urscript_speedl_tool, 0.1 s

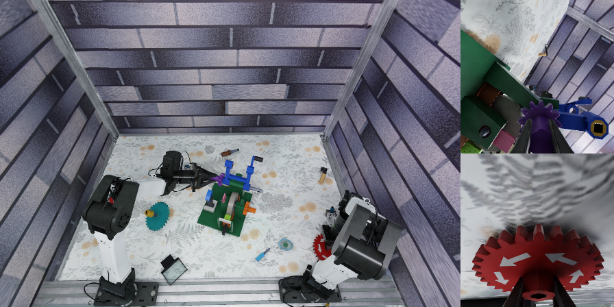R 384 875 256, -2 97 -25, 99 0 -12, 30. L -68 778 504, 95 28 16, 16 -84 51, 20. Camera 903, 0 78 63, 100 0 0

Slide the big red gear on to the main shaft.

speedl(in_tool([-0.031, -0.004, -0.069, 0.03, -0.04, -0.06]), a=5) # right
rq_move(255) # right
speedl(in_tool([0.000, 0.000, 0.000, 0.00, 0.00, 0.00]), a=5) # left
rq_move(255) # left
